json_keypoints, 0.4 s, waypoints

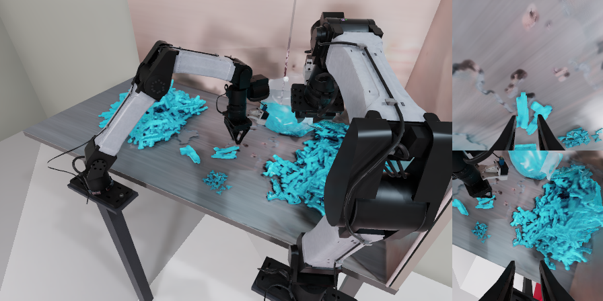R 257 -190 269, 44 21 -87, 42 -91 0, 34. L 377 56 48, -1 0 -100, -61 -79 1, 28. Camera -314 -297 602, 68 39 -62, 50 -87 0
{"right": {"points": [204.2, -214.6, 373.2, 246.1, -165.3, 268.6, 268.8, -213.9, 268.6]}, "left": {"points": [378.5, 56.1, 168.2, 362.3, 37.0, 48.4, 391.7, 75.1, 48.1]}}

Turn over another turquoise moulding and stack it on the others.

{"right": {"points": [204.0, -214.6, 373.2, 245.9, -165.1, 268.7, 268.7, -214.3, 268.6]}, "left": {"points": [382.2, 60.7, 168.5, 366.9, 41.9, 48.6, 395.5, 80.1, 48.4]}}
